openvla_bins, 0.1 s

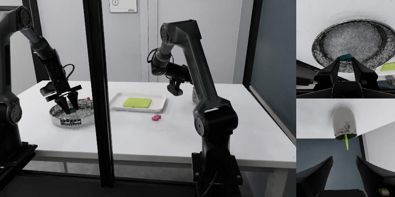R 219 -96 1083, 81 11 57, -47 -44 76, 59. L -311 43 992, 34 93 15, 53 -32 79, 36. Camera 442, -1 -93 -36

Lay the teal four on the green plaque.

128 128 125 131 129 134 147 127 127 128 132 129 133 0
